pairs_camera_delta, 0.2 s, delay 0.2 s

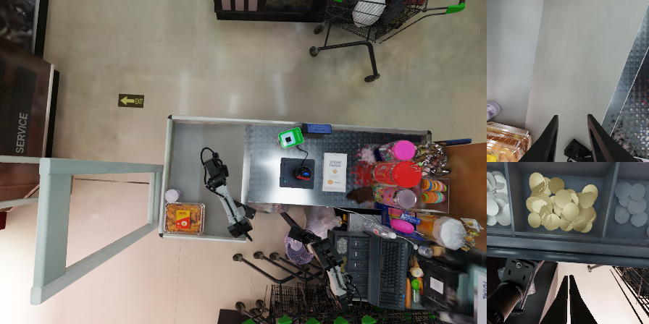R 512 654 1176, 22 2 98, 1 100 -3, 3. L -141 43 1166, -5 -20 98, 98 -20 1, 40. Camera 1308, 0 -4 -100

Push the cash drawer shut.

R: position x=+31 y=+7 z=+21 rotation rx=+0.1 ry=+5.6 rz=-6.0 grip=-3 | L: position x=+0 y=+0 z=+0 rotation rx=+0.0 ry=+0.1 rz=+0.1 grip=-1
